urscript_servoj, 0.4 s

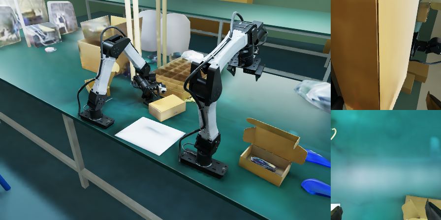R joints -12 77 99 -85 -5 -11, 272 -353 323, 47 -1 -88, 0 -100 1, 92. L joints -14 116 63 -52 63 16, 246 96 59, -33 -83 -44, -13 -42 90, 92. Camera -732 -579 785, 71 44 -55, 53 -85 0
servoj([-0.2122, 1.3436, 1.7281, -1.4807, -0.0822, -0.1895]) # right
rq_move(0) # right
servoj([-0.2364, 2.0330, 1.0936, -0.9121, 1.1035, 0.2811]) # left
rq_move(0) # left

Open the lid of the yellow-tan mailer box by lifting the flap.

rq_move(82) # right
servoj([-0.2356, 2.0132, 1.1051, -0.9403, 1.1043, 0.2841]) # left
